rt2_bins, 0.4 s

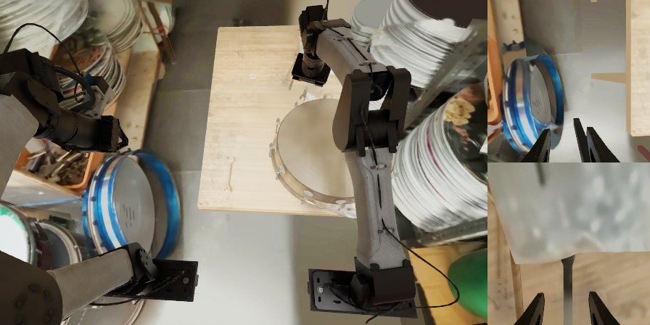R 593 -156 24, 39 -12 -91, -32 -95 -1, 45. L 269 315 150, 36 -5 -93, 1 -100 6, 37. Camera 5 -1 603, 44 6 -90, 6 -100 -3

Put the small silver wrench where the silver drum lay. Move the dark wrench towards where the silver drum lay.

0 127 128 120 127 131 128 128 128 128 128 128 128 128 149
